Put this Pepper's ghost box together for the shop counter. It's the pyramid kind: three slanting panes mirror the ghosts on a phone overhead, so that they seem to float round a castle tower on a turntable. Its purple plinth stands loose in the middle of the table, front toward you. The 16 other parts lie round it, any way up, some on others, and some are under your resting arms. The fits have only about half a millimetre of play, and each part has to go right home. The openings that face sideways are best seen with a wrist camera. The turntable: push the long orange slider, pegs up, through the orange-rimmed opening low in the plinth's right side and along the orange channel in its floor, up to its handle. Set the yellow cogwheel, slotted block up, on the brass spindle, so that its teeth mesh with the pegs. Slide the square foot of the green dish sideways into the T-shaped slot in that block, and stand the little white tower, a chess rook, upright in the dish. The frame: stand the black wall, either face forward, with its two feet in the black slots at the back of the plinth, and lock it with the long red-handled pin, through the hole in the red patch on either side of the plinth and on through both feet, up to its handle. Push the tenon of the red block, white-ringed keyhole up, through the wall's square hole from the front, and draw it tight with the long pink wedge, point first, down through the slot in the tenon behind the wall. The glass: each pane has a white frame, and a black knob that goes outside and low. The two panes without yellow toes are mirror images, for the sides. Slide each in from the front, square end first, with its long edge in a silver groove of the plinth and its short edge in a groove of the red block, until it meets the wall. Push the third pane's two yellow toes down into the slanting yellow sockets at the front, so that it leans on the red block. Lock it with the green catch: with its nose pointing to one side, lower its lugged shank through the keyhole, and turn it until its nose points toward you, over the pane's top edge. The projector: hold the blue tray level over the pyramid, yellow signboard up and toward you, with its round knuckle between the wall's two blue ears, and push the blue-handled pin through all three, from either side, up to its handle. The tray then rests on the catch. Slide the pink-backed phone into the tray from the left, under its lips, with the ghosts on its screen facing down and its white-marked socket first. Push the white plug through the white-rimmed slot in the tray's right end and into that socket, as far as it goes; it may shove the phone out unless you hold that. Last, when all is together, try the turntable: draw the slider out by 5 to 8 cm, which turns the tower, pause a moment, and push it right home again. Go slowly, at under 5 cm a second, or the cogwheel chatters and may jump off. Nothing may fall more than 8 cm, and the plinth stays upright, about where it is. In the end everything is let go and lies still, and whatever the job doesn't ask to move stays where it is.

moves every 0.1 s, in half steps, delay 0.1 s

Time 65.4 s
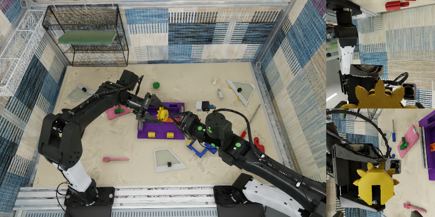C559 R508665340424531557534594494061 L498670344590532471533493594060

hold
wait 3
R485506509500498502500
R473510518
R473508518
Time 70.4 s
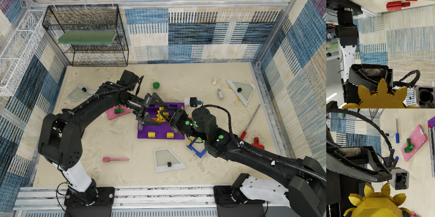C559 R498668347422530556533594495042 L498670344590532470533493594078

L469488516
L465494515
L469496510
L469496510
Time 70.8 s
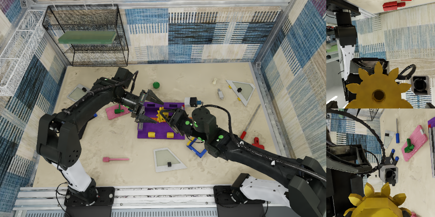C559 R498668347422530556532594495042 L494667346590533473532489594078

L477502508492502497500
L479506506490500499500
L484506505490500497500
L481502509490500497500
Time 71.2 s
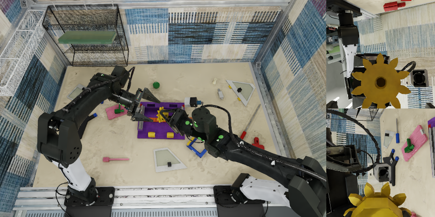C559 R498668347422530556532594495042 L490666346590534472533489594078

L481502513492500497500
L483502513490500497500
L483504509490500497500
L488506505490500497500
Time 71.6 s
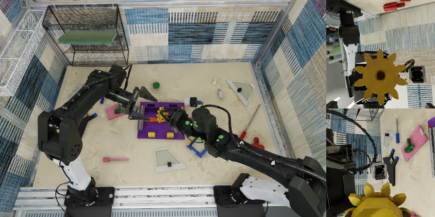C559 R498668347422530556532594495042 L487665347590534472533488594078

L492506505490500497500
L498508506490500497500
L499508508490498495500
L499508508490498497500
